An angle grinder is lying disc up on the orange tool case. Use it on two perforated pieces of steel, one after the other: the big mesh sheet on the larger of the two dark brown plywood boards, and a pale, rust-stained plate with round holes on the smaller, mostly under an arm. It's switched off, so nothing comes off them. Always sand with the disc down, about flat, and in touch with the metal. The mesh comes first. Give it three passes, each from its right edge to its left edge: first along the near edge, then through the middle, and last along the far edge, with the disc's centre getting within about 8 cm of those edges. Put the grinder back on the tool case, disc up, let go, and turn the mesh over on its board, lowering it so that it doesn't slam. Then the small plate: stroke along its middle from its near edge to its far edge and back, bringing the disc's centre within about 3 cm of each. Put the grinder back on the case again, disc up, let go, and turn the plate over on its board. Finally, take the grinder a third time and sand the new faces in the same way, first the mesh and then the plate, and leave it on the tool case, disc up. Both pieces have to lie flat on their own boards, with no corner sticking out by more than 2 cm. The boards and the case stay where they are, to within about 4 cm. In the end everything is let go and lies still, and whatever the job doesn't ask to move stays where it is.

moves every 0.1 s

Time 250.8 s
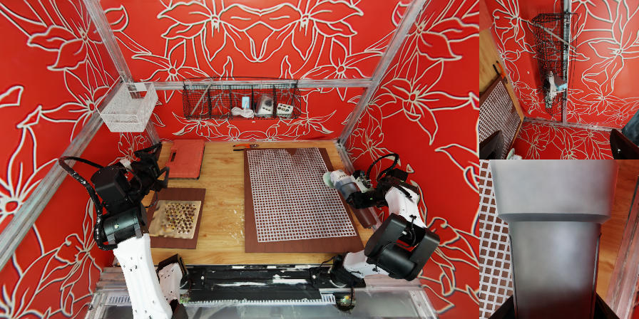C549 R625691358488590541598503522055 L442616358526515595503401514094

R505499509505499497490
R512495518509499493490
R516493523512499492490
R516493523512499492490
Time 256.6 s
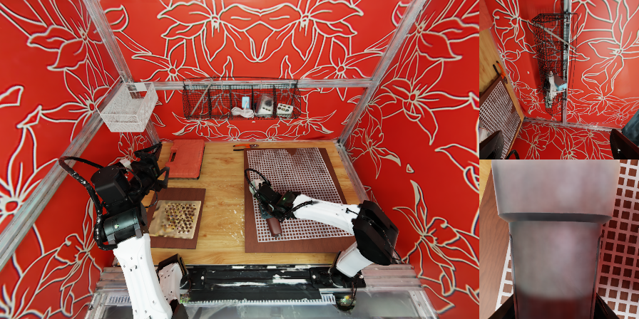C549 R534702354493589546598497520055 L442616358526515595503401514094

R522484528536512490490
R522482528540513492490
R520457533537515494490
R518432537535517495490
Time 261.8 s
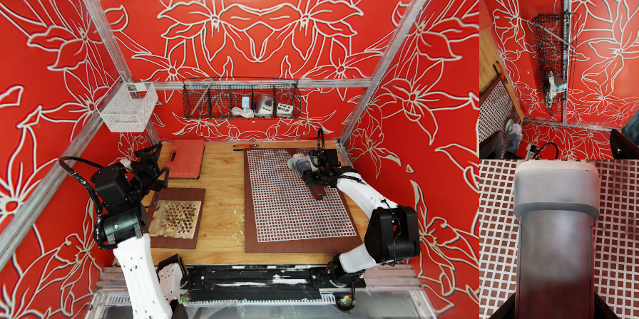C549 R584688387491583555599501515054 L442616358526515595503401514094

R539456547520508489490
R547457552519507489490
R544457551519507489490
R537457544519507488490
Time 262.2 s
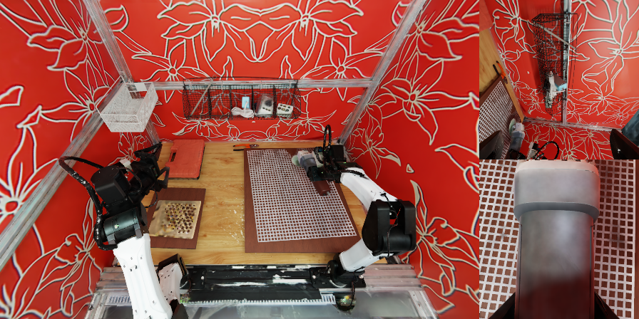C549 R590688392491583555599501514054 L442616358526515595503401514094

R539458543518506488490
R532459540518505489490
R539459547517504489490
R550459550516505489490
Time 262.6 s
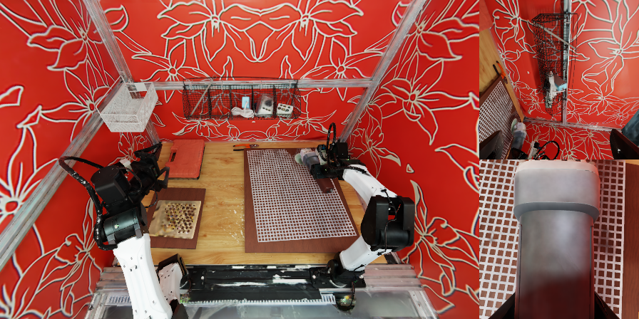C549 R596688396491583555599501514054 L442616358526515595503401514094

R546460546516505489490
R550460546516505488490
R550461544515504488490
R550462547514502489490
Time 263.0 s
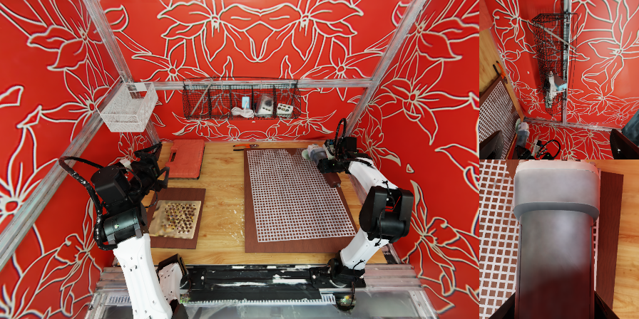C549 R606687403493583555599500512054 L442616358526515595503401514094

R549463547514502489490
R545463541513502489490
R539464534513502490490
R532464530512502490490
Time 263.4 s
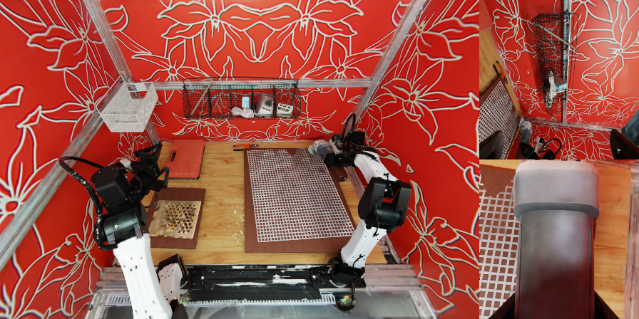C549 R616686409494583556599499511054 L442616358526515595503401514094

R527465528512501491490
R525466527512501491490
R525466527512501491490
R526465526512502490490
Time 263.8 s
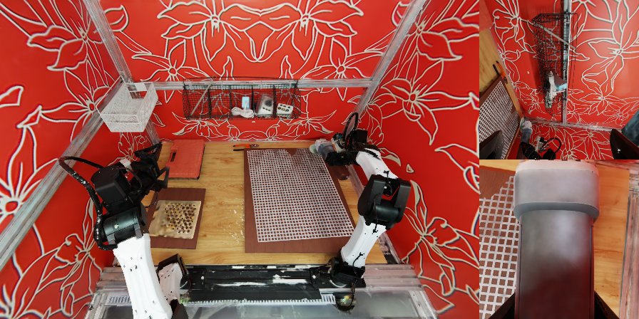C549 R618687412493583555599500512054 L442616358526515595503401514094

R527465526512502490490
R527464526513503490490
R525465524513503490490
R523465522513503491490
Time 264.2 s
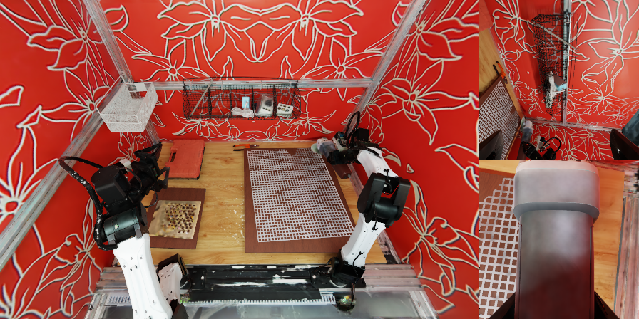C549 R621687413494583555599500512054 L442616358526515595503401514094

R520466521513502491490
R519466521513502491490
R518465521513502490490
R500500500500500500490
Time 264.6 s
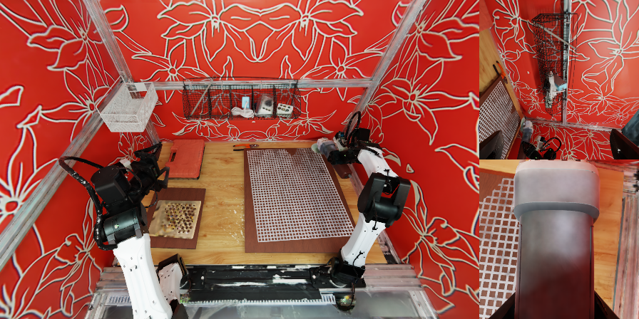C549 R621686413494583555599499512054 L442616358526515595503401514094

R500500500
R500503499
hold
R502500502
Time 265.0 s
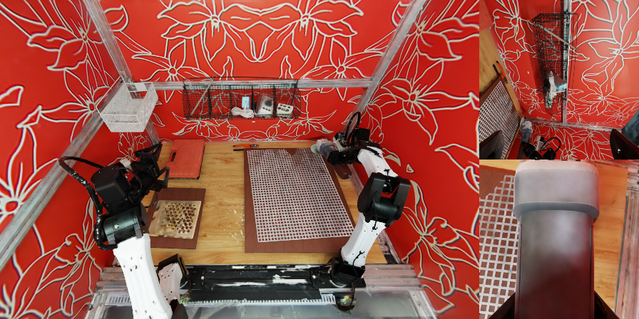C549 R620687412492584553599501513054 L442616358526515595503401514094

R503498503
R503497504503500498490
R503497504503500498490
R503497504503501498490
R503497504503501498490
R503497504503501498490
R503497504503500498490
R505506507508500497490
R508515511514500496490
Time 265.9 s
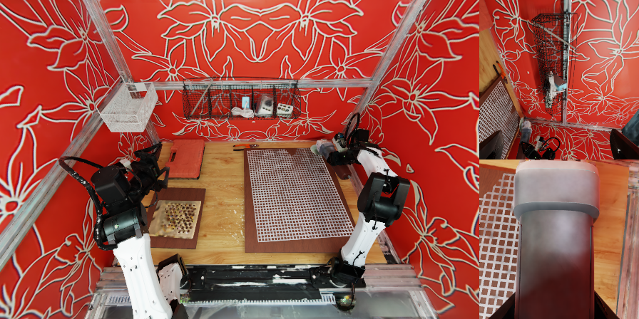C549 R620690413492584554599501513054 L442616358526515595503401514094

R509522512518499497490
R509516514521499497490
R508504516520499497490
R505501513515500496490
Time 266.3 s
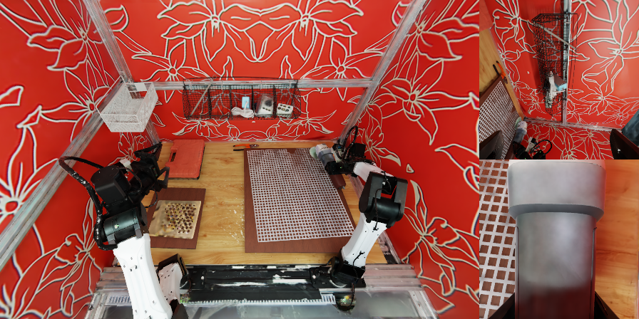C549 R622702412492579561599500513055 L442616358526515595503401514094

R503506504507501497490
R502514495499502498490
R490513491497502498490
R477513490496502498490
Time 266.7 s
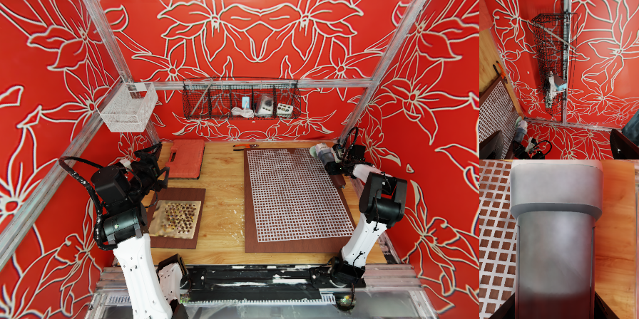C549 R622703413492576564599499514054 L442616358526515595503401514094

R466512490496503497490
R453511489496503498490
R455510490496501499490
R450510490496500500490
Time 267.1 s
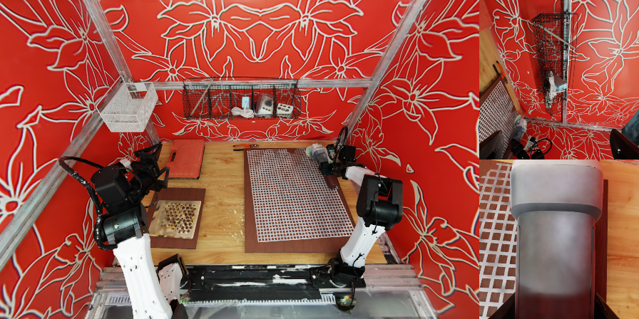C549 R613702413497576565599496510055 L442616358526515595503401514094

R449511490496500499490
R462510490496502498490
R461511490497502498490
R459510490498502497490
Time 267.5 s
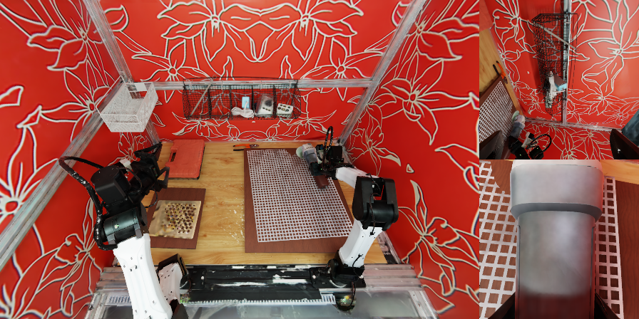C549 R600702413496576565599496511054 L442616358526515595503401514094

R468507490498503497490
R463508490498502497490
R458509491498502497490
R467509491498503496490
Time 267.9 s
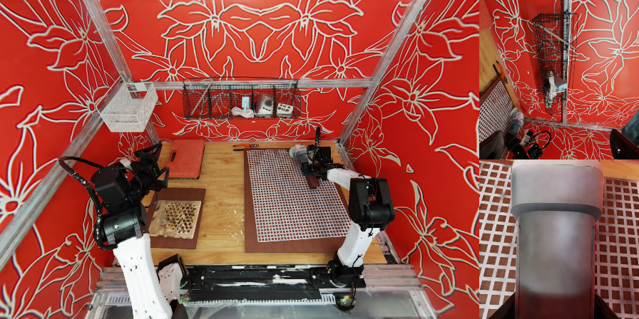C549 R591702412497576565599495510054 L442616358526515595503401514094

R464510491499503496490
R462511491499504495490
R473511493499505495490
R470512494500505494490
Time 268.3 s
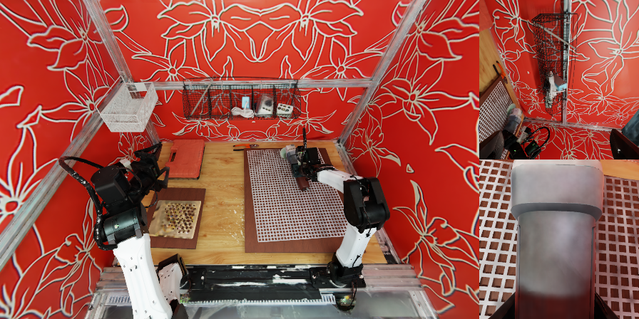C549 R576702410496576565599496512054 L442616358526515595503401514094

R468512495500505494490
R476513497500506494490
R473513499500506494490
R469512501501506493490
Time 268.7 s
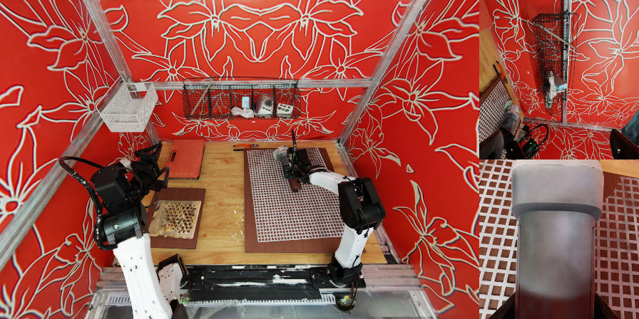C549 R566702409496575566599495512054 L442616358526515595503401514094

R474512502501506493490
R468511502501506493490
R464510500500505493490
R473510501500506492490
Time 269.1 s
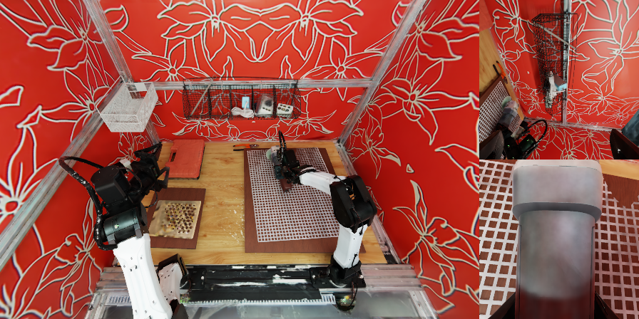C549 R554702409496574567599495511054 L442616358526515595503401514094

R471511500500506492490
R470509499501506491490
R479509501501508491490
R475509500502507490490
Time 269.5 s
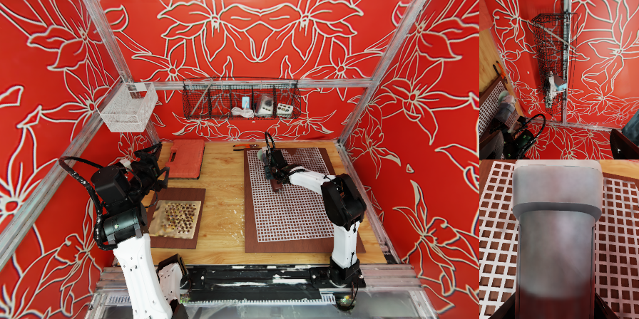C549 R543702409495575566599495512054 L442616358526515595503401514094

R471509499502507490490
R482509501502508490490
R487509501502508490490
R493510499502507490490
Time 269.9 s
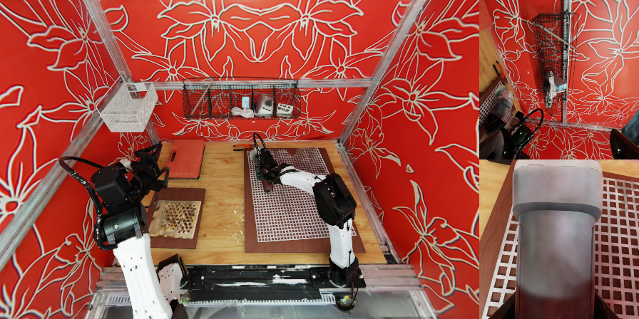C549 R533702408495574567599496513054 L442616358526515595503401514094

R501496504505509490490
R503482508508509491490
R499463509511507493490
R494445511515505495490
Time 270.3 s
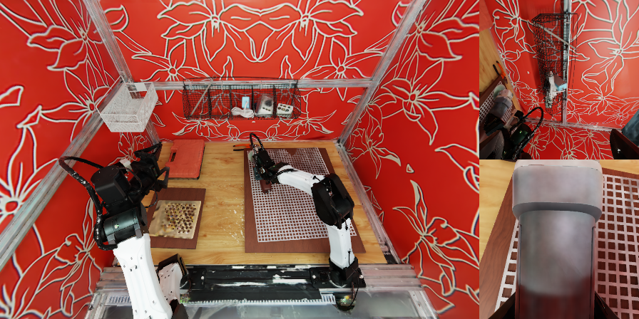C549 R530701407495576564599495513054 L442616358526515595503401514094

R487441503516501496490
R480439496517497497490
R478438491517495498490
R476438485517492499490
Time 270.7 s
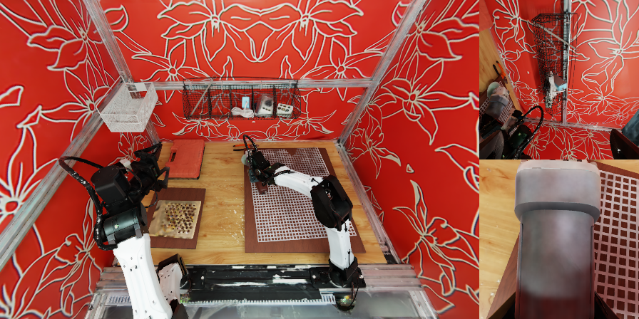C549 R522699401489577562597494524055 L442616358526515595503401514094

R476440481517491500490
R477444481518491500490
R478450481517491500490
R478455483517492501490
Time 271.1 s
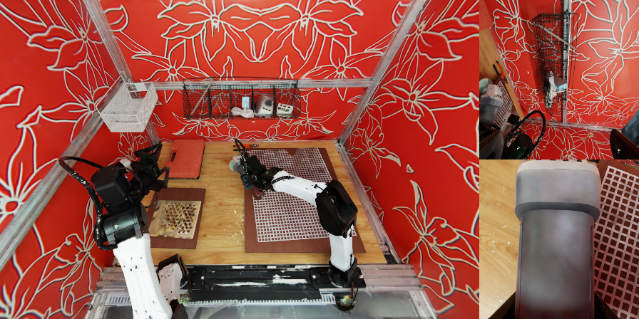C549 R512695390477578559591496542054 L442616358526515595503401514094

R477458484516492502490
R485458495517497502490
R483455495518496504490
R480452494518495505490
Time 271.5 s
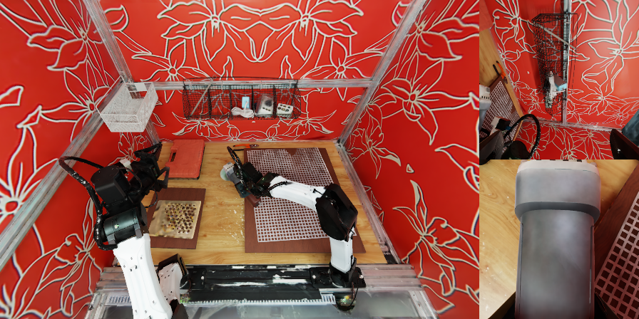C549 R505696381470579553584496554054 L442616358526515595503401514094

R476451489518493505490
R480451496518496506490
R476452492517494507490
R474453489517493507490
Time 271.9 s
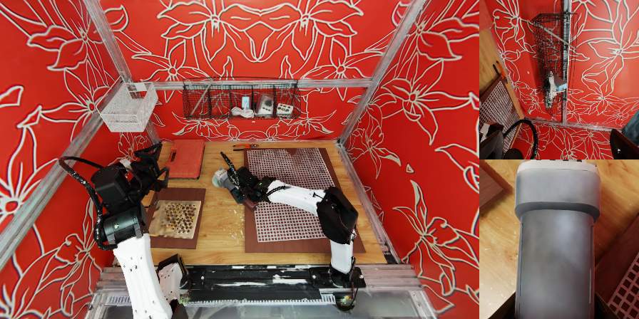C549 R498695373463579548576496565054 L442616358526515595503401514094

R472454487517491507490
R478455494516495507490
R475455491516494508490
R473454489515493509490
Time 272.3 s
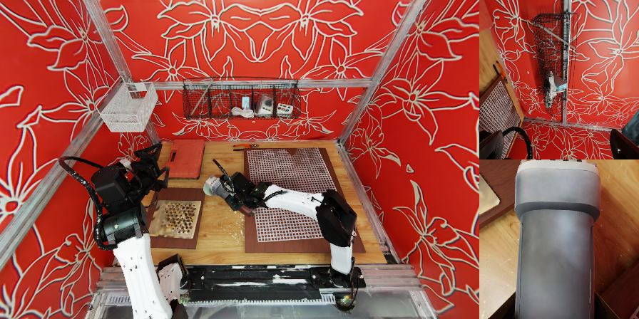C549 R491695364457580542567496575054 L442616358526515595503401514094

R469453486515491509490
R474453493515494509490
R470453490515492510490
R467452488514491510490
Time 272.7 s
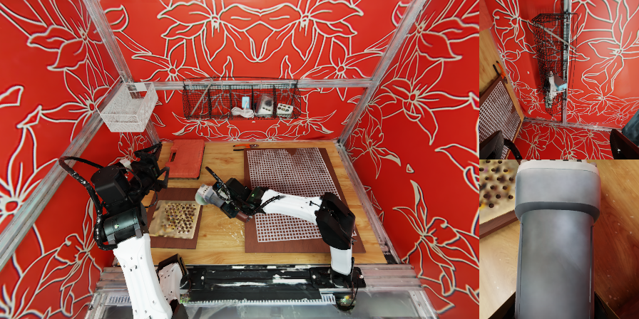C549 R485695355452580536556497583054 L442616358526515595503401514094

R463451485514490510490
R468451493514493511490
R464452491513492511490
R460455488512491511490
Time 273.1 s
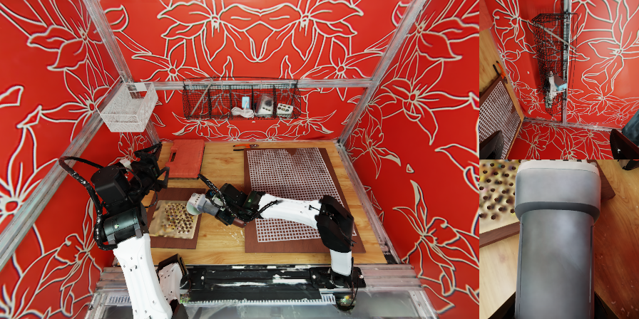C549 R479693347447580529544497590054 L442616358526515595503401514094

R457456485512489511490
R462461492512492511490
R460468487510490510490
R460474485509490508490
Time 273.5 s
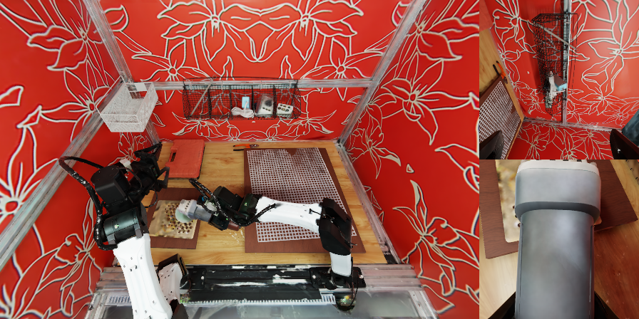C549 R472688339441578522532497595054 L442616358526515595503401514094

R460477485509490508490
R462476487508491508490
R466474489508492509490
R468472492508494509490
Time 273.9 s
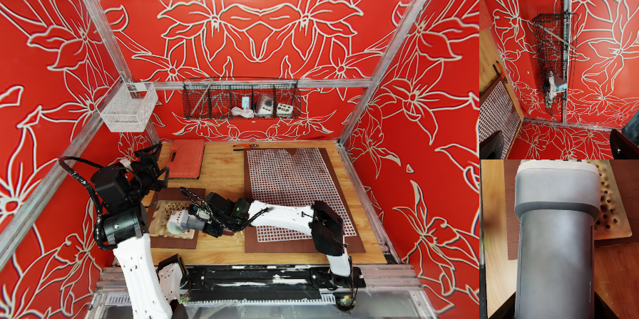C549 R466690331440579514521498598054 L442616358526515595503401514094

R470471496508495510490
R471471499508497510490
R473472501508497510490
R474473501508498510490
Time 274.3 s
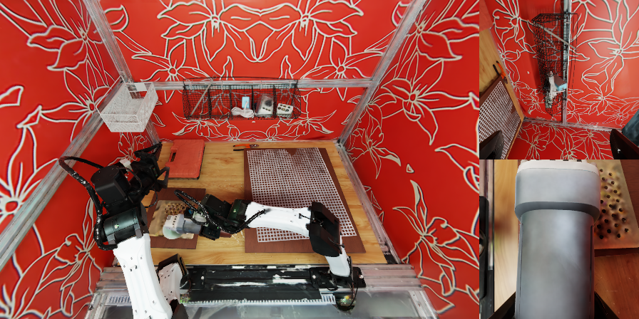C549 R464690329440579512516498599054 L442616358526515595503401514094

R474474499507497510490
R474474498507497510490
R474474498507497510490
R475473500507498511490
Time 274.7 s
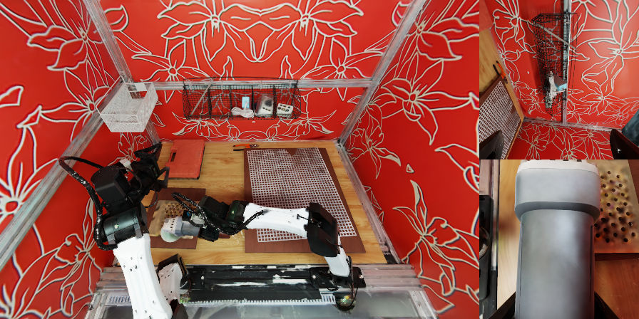C549 R462690327440579510513498599054 L442616358526515595503401514094

R477472502507499511490
R478472504507500511490
R478472506507501511490
R500500500500500500490
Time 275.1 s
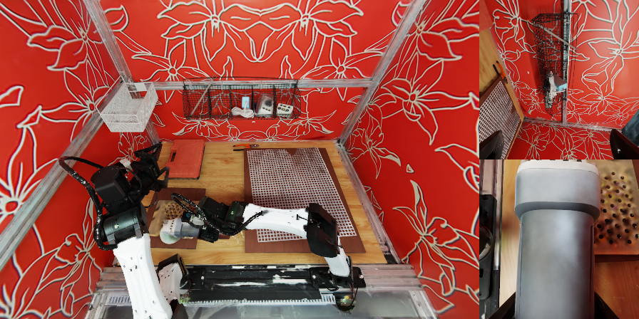C549 R462690326440579509512498599054 L442616358526515595503401514094

hold
hold
R496497501
R492494503502501504490
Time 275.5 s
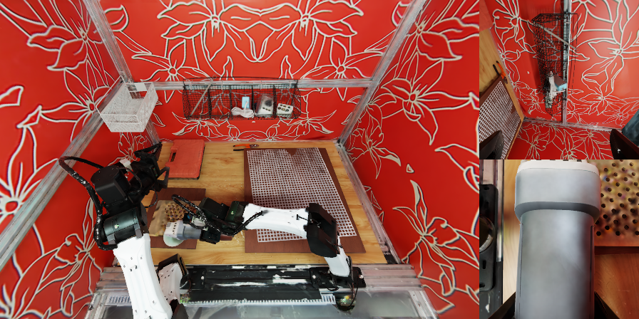C549 R464692325443582507511500599054 L442616358526515595503401514094

R491492504503501505490
R491492505503501505490
R490492505503500505490
R490492505503500505490
R490492505503501506490
R490492505503501506490
R490492504503501506490
R490492504502500506490
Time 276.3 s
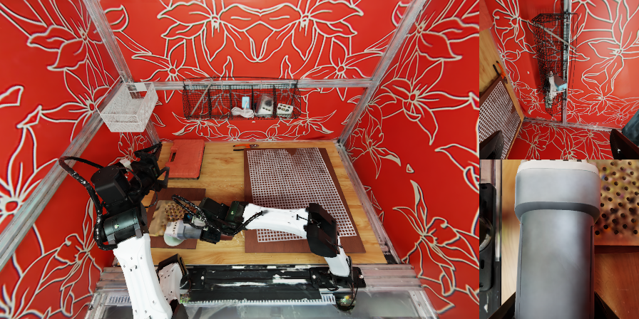C549 R464692325444582508512499599054 L442616358526515595503401514094

R490492503502500506490
R490492503502500506490
R490492503502500506490
R481496500501497508490
R473501497500495510490
R466508496500494512490
R462510496501493514490
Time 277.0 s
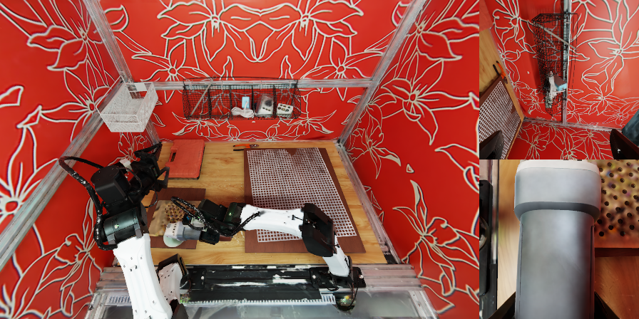C549 R462696326443582507511499599054 L442616358526515595503401514094

R468510496501494512490
R479514494500495508490
R494521493498496501490
R505528493497497495490
